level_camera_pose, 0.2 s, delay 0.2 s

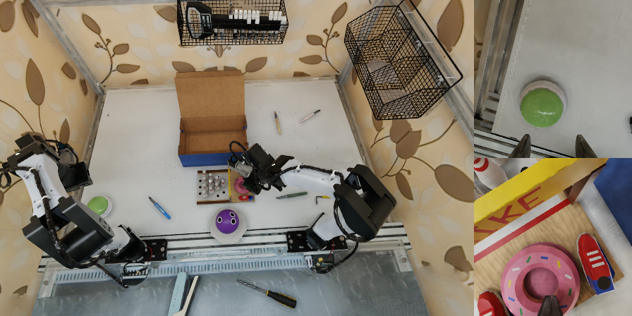R 30 848 359, -37 90 21, 49 -1 87, 0. L -507 744 310, -7 99 16, 92 0 39, 38. Camera 889, -1 88 48, 100 1 0
R508712340463590521549499587000 L373686327493599516592500539038

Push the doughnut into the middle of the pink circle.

R515711344454586521540499592000 L373686328493599516592500539038
